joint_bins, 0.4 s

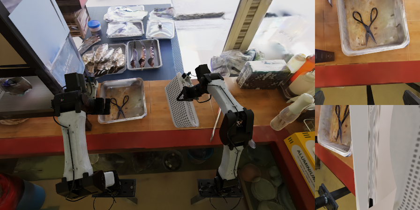R joints 11 114 104 -63 -41 0, 411 -70 180, 10 68 -72, 33 -71 -62, 3. L joints 13 76 98 -83 6 11, 276 302 308, 49 0 -87, 0 -100 0, 95. Camera -130 33 923, 56 1 -83, 0 -100 -1

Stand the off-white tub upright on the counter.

136 116 122 114 149 77 0 128 128 128 128 128 128 255
